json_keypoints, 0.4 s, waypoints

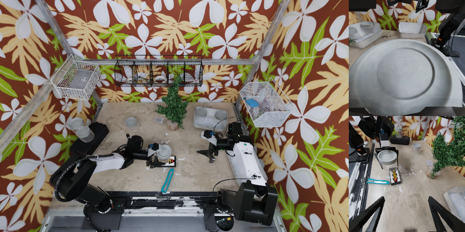R 255 -197 208, 28 83 -49, 95 -29 7, 88. L 227 8 109, 5 -92 -38, -100 -7 3, 75. Camera -119 -57 906, 63 0 -78, -1 -100 0
{"right": {"points": [220.8, -296.6, 265.9, 203.2, -181.7, 204.0, 306.6, -213.0, 211.3]}, "left": {"points": [220.5, 119.0, 154.4, 179.4, 4.7, 110.5, 274.5, 11.7, 107.2]}}

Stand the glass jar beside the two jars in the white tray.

{"right": {"points": [201.6, -256.3, 263.0, 147.6, -149.5, 207.9, 256.4, -150.8, 206.2]}, "left": {"points": [214.9, 97.2, 164.2, 175.0, -15.2, 122.0, 255.2, -14.8, 121.2]}}
